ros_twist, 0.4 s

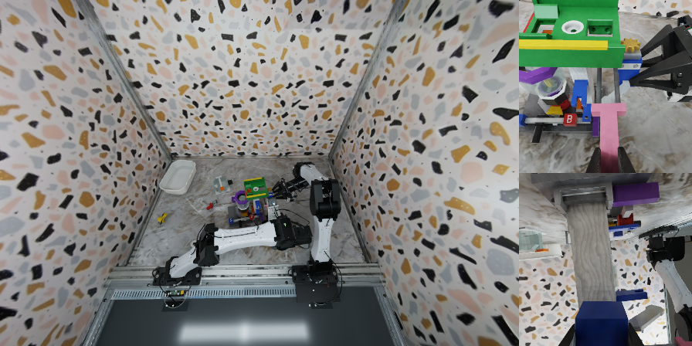R 336 -129 148, -23 89 -39, -97 -20 12, 36. L 202 -107 204, 83 15 -54, 20 -98 4, 14. Camera -138 -48 898, 64 -2 -77, -1 -100 1

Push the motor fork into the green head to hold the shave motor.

right_twist: {linear: {x: -0.007, y: 0.025, z: 0.000}, angular: {x: 0.00, y: 0.00, z: -0.01}}
right_gripper: {position: 0.000}
left_twist: {linear: {x: 0.000, y: 0.001, z: 0.000}, angular: {x: 0.00, y: 0.00, z: 0.00}}
left_gripper: {position: 0.000}
